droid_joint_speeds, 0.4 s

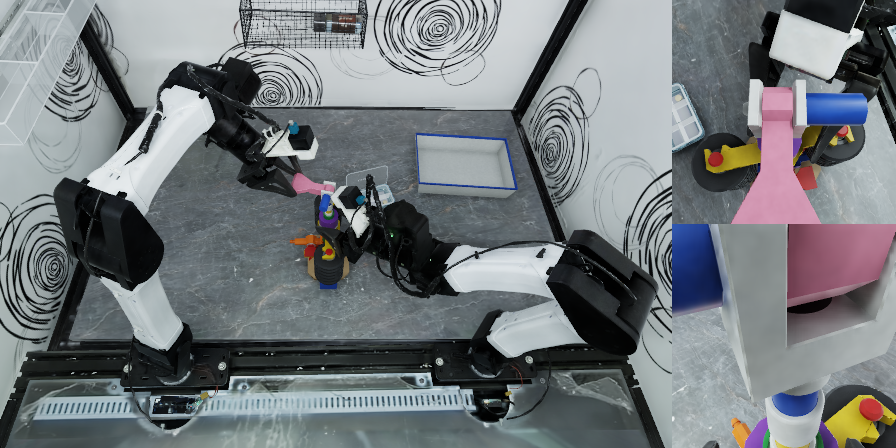R joints 50 76 26 34 -3 -1, 244 2 176, 57 77 -27, 80 -60 0, 58. L joints -23 100 102 -85 42 79, 266 70 271, -16 -66 -73, -97 25 -1, 41. Camera -196 20 860, 53 -4 -85, -3 -100 3

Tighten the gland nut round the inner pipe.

[-0.32, 0.05, 0.06, -0.06, -0.90, -0.22, 0.38, 0.00, 0.00, 0.00, 0.00, 0.00, 0.00, 0.68]
